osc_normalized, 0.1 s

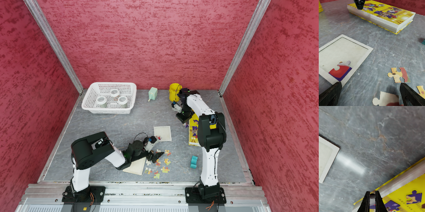R 403 -226 69, 1 1 -100, 64 -77 0, 8. L 247 -63 19, 48 -77 -41, -83 -55 5, 93. Camera -118 -66 866, 63 0 -78, 1 -100 1

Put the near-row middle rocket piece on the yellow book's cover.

[0.026, -0.053, 0.004, -0.004, -0.005, 0.048, 0.98, 0.000, 0.000, 0.000, 0.000, 0.000, 0.000, -0.99]
